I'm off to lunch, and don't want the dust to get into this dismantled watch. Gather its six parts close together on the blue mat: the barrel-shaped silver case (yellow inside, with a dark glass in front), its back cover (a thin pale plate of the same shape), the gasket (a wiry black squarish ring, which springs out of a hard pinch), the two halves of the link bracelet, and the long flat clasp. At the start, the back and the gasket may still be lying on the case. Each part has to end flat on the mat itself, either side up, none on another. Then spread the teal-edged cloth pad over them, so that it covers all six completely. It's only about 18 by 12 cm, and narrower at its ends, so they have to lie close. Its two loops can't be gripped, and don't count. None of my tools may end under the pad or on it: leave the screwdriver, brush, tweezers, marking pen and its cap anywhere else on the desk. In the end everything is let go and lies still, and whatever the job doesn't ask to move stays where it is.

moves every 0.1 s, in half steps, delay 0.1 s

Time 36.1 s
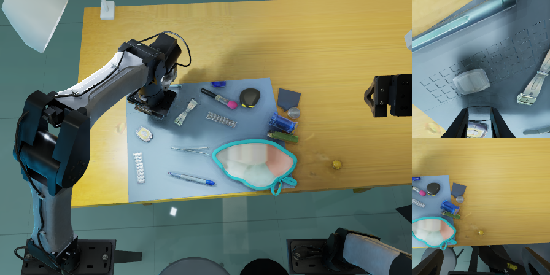C571 R584640319498589545600501504092 L467708338499600498593500463028

L503518501502506499500
L503514501504506499500
L502512499502506499500
L502512499502506499500
L502512499502506499500
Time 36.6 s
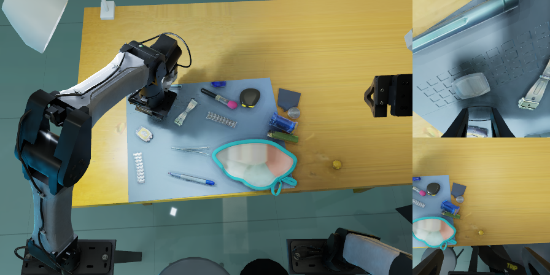C571 R584640319498589545600501504092 L467709338499600498593500462028

L502510499502506499500
L502506499
hold
hold
hold
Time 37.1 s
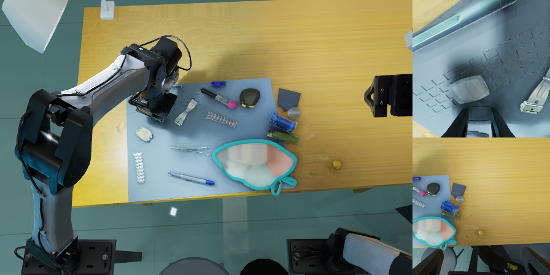C571 R584640319498589545600501504092 L467711338499600499592500460028

hold
hold
L499498498500500500506
L500498500500500500506
hold
hold
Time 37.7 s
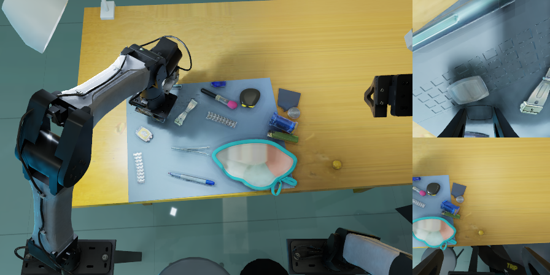C571 R584640319498589545600501504092 L467711338499600499591500460033

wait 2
L500472500
L500448500
L516434503506504498494
L532422508509510495494
L551436508514518493500
L560448509518522490500
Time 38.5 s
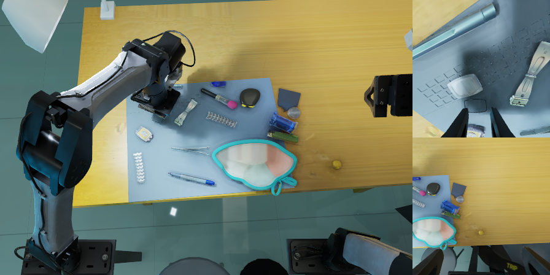C571 R584640319498589545600501504092 L471706339500600501590500457028

L558462508518520490500
L548466515518516490500
L543468526519512487500
L538470529519510487500
L538472529519510487500
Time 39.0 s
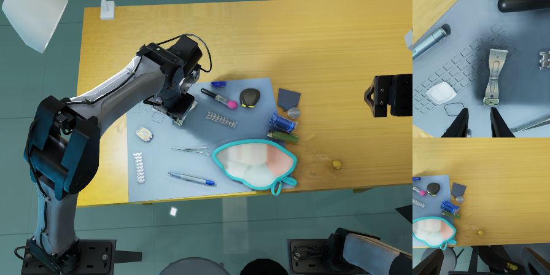C571 R584640319498589545600501504092 L479705338503600504585500447028

L536474526517510488500
L534478524517508488500
L531480523516508490500
L531482521514506491500
L527484518512506492500
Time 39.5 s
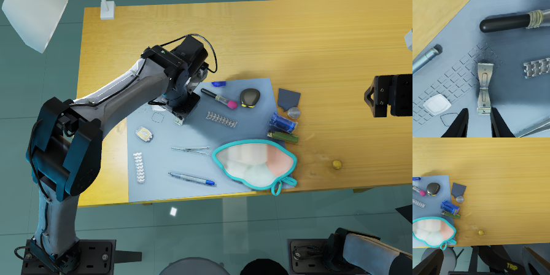C571 R584640319498589545600501504092 L483705340507599509581500442028

L520484516510504492500
L514484516510502492500
L512484515508500493500
L509486514507500496500
L508486510505500496500
